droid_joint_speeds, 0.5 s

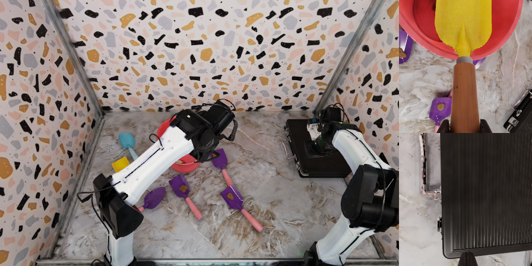R joints -10 103 82 -50 6 -14, 397 -402 135, 33 -17 -93, 0 -98 18, 0. L joints -46 108 118 -79 -16 -95, 321 38 269, 46 -7 -88, 69 -59 41, 22. Camera -132 58 876, 65 0 -76, 0 -100 0

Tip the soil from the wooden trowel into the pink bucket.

[0.00, 0.00, 0.00, 0.00, 0.00, 0.00, 1.00, -0.46, -0.06, -0.18, -0.10, -0.41, -0.16, 1.00]
